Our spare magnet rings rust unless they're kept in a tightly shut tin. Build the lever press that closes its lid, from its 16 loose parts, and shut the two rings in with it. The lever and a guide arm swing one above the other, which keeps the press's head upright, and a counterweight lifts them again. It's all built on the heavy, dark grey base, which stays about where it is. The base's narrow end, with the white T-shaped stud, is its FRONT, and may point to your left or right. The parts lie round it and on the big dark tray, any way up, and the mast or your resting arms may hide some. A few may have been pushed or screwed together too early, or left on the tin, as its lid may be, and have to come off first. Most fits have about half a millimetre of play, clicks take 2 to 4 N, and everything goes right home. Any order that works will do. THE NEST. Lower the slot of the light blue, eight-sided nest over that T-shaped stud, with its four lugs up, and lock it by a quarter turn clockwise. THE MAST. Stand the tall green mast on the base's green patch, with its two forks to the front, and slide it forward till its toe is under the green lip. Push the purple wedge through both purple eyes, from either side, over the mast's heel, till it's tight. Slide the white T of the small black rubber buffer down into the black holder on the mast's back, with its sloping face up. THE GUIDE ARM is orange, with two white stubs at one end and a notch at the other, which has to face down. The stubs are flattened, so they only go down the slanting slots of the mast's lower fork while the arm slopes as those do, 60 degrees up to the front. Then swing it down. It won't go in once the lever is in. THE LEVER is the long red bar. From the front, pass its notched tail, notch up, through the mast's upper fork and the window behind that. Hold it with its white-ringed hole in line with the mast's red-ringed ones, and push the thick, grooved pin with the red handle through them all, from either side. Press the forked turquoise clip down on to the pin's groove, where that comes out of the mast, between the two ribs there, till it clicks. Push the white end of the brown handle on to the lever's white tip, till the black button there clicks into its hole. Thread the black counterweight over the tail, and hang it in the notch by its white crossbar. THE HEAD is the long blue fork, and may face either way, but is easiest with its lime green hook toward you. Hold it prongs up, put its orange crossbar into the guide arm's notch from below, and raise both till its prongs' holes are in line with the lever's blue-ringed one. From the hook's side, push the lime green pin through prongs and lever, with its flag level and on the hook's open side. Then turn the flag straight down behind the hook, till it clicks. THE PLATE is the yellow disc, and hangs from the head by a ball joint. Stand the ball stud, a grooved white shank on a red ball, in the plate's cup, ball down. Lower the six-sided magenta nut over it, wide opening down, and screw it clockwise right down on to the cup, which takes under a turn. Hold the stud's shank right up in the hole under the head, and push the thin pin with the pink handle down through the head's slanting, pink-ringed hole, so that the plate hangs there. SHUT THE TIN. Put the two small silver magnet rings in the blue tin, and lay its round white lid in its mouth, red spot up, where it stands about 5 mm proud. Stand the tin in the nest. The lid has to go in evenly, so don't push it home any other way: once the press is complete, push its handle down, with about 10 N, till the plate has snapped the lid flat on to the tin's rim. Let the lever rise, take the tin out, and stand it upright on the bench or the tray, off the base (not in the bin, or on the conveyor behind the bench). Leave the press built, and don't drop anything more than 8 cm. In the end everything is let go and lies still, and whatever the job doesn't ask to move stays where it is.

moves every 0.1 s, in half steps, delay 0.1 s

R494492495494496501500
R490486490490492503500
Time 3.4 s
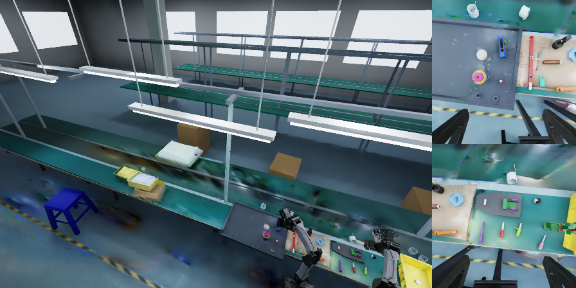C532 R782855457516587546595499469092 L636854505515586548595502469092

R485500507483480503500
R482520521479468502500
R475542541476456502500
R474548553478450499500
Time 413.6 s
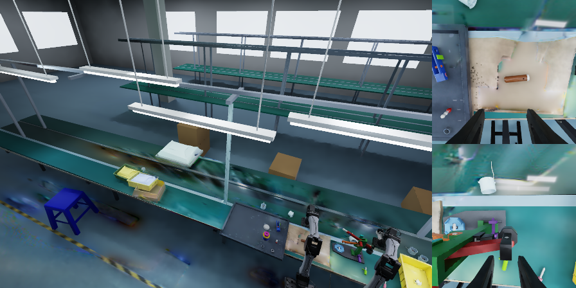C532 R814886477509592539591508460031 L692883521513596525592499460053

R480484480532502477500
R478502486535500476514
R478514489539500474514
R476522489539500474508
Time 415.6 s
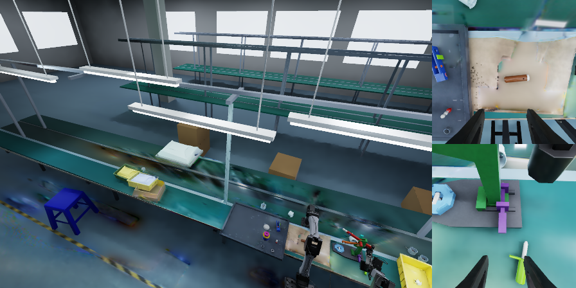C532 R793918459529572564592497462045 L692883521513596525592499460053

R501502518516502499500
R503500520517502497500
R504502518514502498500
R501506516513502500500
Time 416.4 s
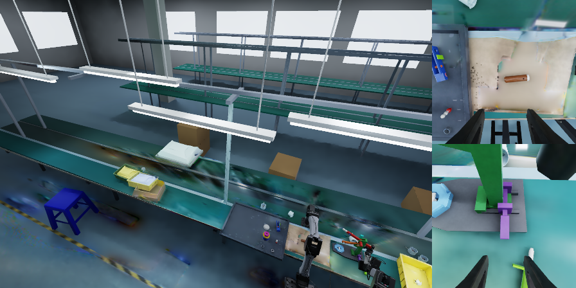C532 R793922462528571565593498462045 L692883521513596525592499460053

R500494507511502498500
R500494507511502498500
R500494507511502498500
R501492508511502498500
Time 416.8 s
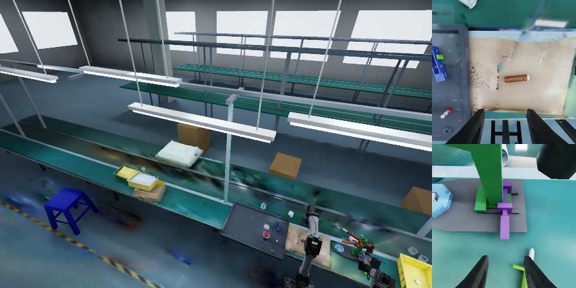C532 R793923462528571565592498462045 L692883521513596525592499460053

R503488510510502497500
R503488510508500499500
R501492506
R499496502
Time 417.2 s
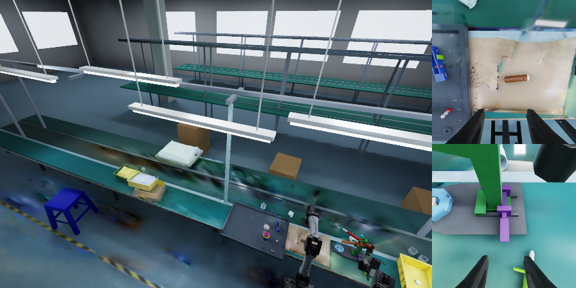C532 R794922463530568567592499460045 L692883521513596525592499460053

hold
hold
hold
hold
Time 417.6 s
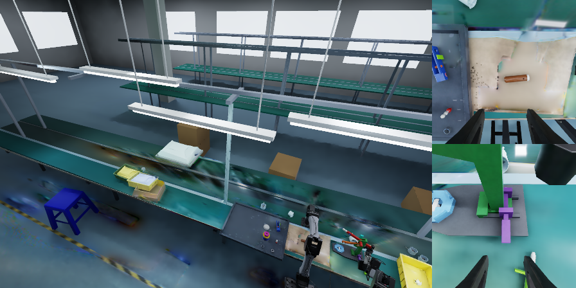C532 R793922463529567568592500461045 L692883521513596525592499460053

hold
R502502504
R504504511501500498500
R508508513
R511512516
R510514517
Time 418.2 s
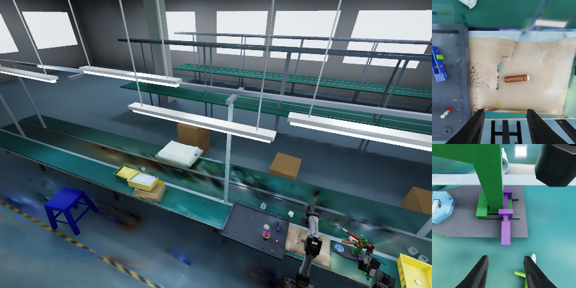C532 R794922464529567569592500461045 L692883521513596525592499460053

R510512517
R510508520
R513506520
R515506521
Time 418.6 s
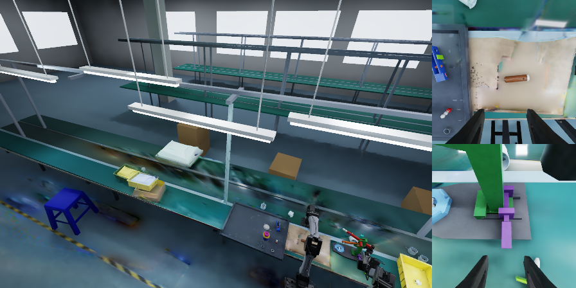C532 R794925465528567568592501462045 L692883521513596525592499460053

R516506522
R517504525
R518502526502502494500
R521500525502502494500
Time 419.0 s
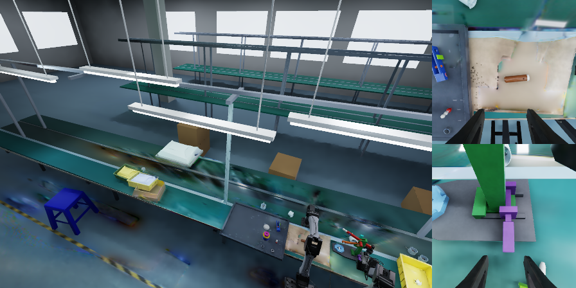C532 R794928466527568568593501462045 L692883521513596525592499460053

R523500527502502494500
R524494525502504494500
R522490521503504492500
R521488518503504492500
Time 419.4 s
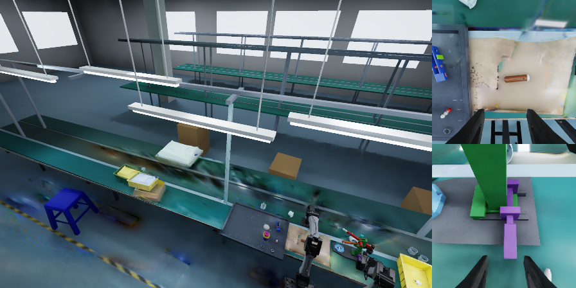C532 R794930467526568568593502463045 L692883521513596525592499460053

R521488515502504494500
R518492513499504494500
R518492513499504494500
R514494511
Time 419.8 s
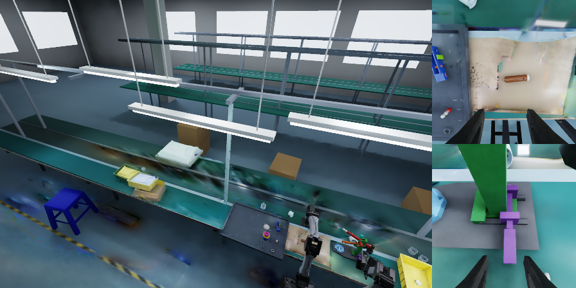C532 R795929469527567569593501463045 L692883521513596525592499460053

R510498503
R506502499
hold
hold
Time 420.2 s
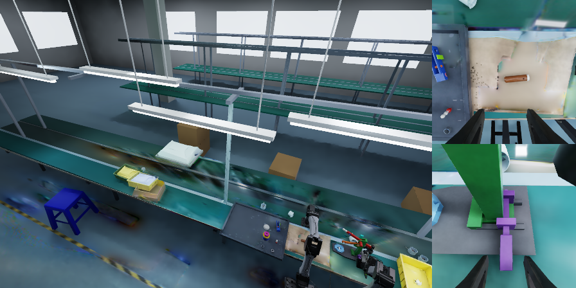C532 R796928470529567568592499461045 L692883521513596525592499460053

hold
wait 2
R500498503502500501494
R499498502502500501494
R499498502502500501488
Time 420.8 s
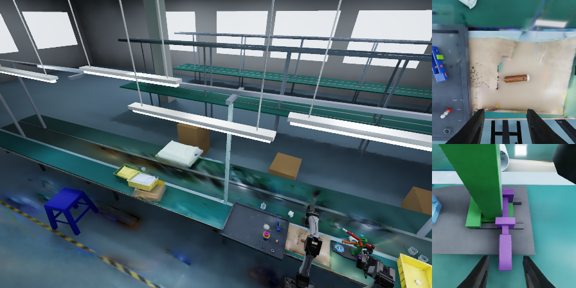C532 R796928469529567568592499461041 L692883521513596525592499460053

R500500500500500500488
R500500500500500500488
R500500500500500500488
R500500500500500500488
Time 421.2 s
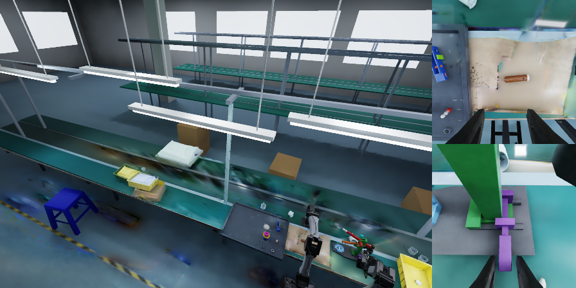C532 R797928470529567568592499461024 L692883521513596525592499460053

R500500500500500500488
R500500500500500500490
R501500498500500500492
R501500498500500500495
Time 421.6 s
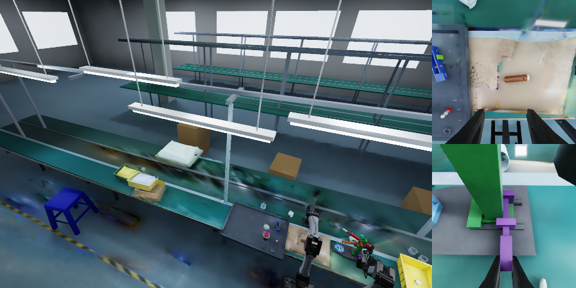C532 R796928470529567568592500461013 L692883521513596525592499460053

R501500498500500500495
R501500498500500500504
hold
hold
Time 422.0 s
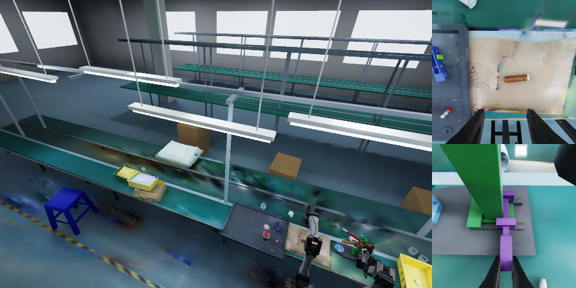C532 R796928470529567568592500461014 L692883521513596525592499460053

hold
R500500503
R502500504
R502500507
R504500508
R504500508
R506500509
R507500510
R506500512
R507500515
R508500516
R508500516
R507500515
R507500515
R507500515
R507500515
R507500515
R507500515
R507500515
R507500515
R507500515
R507500515
R507500515
R507500515
R506500509500500500490
R502500504
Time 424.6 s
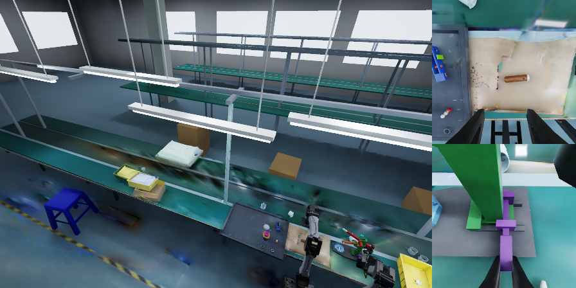C532 R797928470529567568592500461014 L692883521513596525592499460053

R501500498
R500500497
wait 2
R498500499500502500533
R500500497500502500533
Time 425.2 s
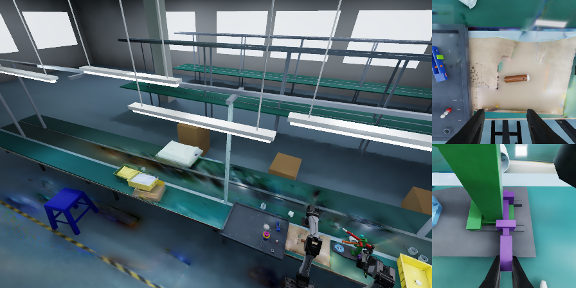C532 R797928470529567568592500461018 L692883521513596525592499460053

R500500497500502500522
hold
hold
hold
hold
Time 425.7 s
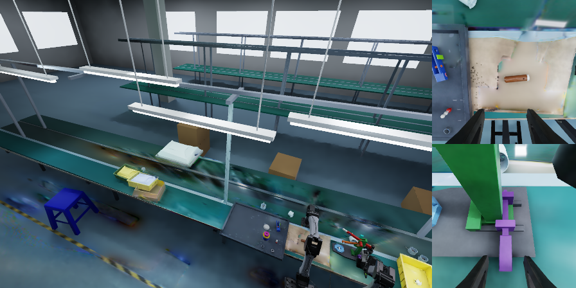C532 R797928470529567568592500461045 L692883521513596525592499460053

hold
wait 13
R498500496
R498498493
R496494489499500502500 L485488504499498502500
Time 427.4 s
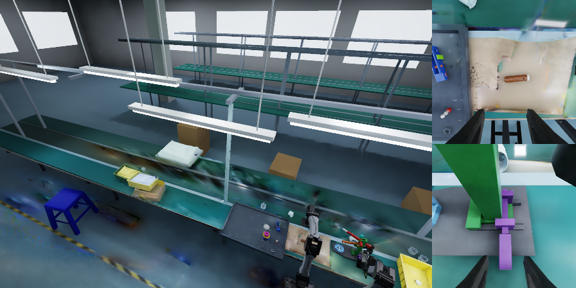C532 R796928470530567568592500460045 L692883521513596525592499460053

R497492488 L471474506496498502500
R495496484 L449484525495496504500
R488504479492500507500 L436502540494494505500
R485512474488500509500 L435522541492494507500
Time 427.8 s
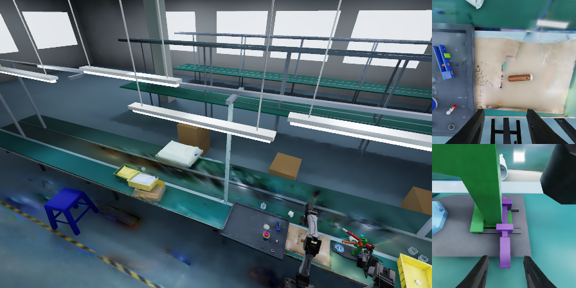C532 R797924470531564571592499460045 L688881524511596525593499463053

R484512471488498509500 L437536538491496506508
R484514468488500509500 L439536539494496505508
R483516465487498510500 L436532542496496505500
R485514464487500510500 L432534545498496503500
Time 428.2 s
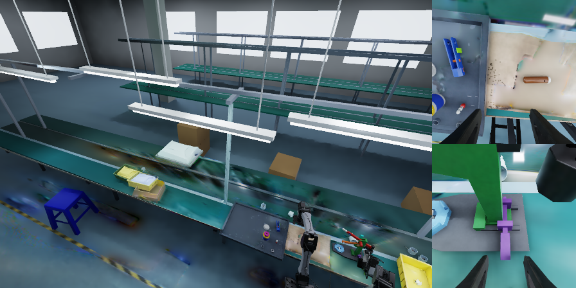C532 R796922468532564570592499460045 L677888530507598519595500468060

R485512459487500510500 L431538543498496503500
R484512458487498510500 L431540543498498503500
R482512447486502512500 L434540543499498504500
R479512437486506512500 L434540543500498503500
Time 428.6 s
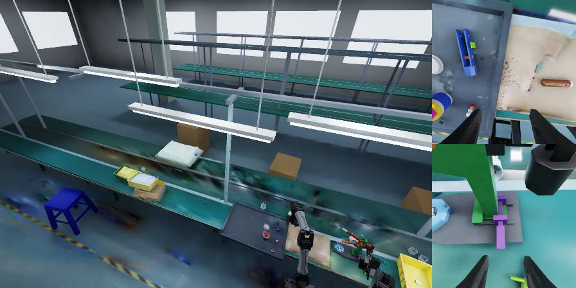C532 R796920464534564569590499457045 L665895534504599513596500474060

R478512429486508512500 L434542543503498502500
R475518419486512512500 L434548543503498502500
R476524415486516512500 L436550542503498502500
R475530419486516512500 L448546536
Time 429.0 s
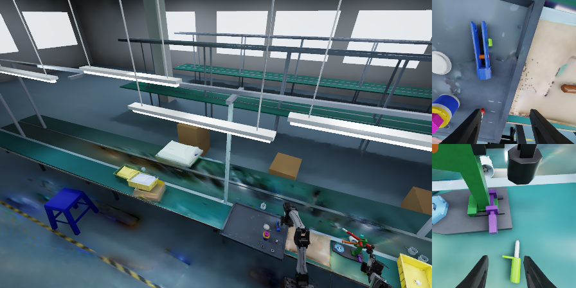C532 R795916455539564567587498451045 L654903537503600509597499478060

R479538430486516512500 L459544532504502501500
R483542443488514513500 L469536529506502502500
R486544452488514513500 L473536523
R489536464489510512500 L481534516
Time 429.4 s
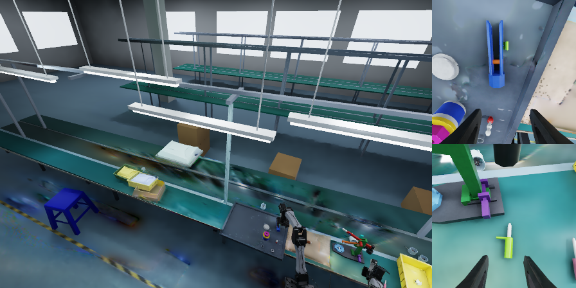C532 R794918446543564563584498445045 L648909540502600509598500479060

R492532474490508510500 L484536511
R494532478492508511500 L486534509500502500500
R494534481492506511500 L486536509
R496532485492506511500 L486536509
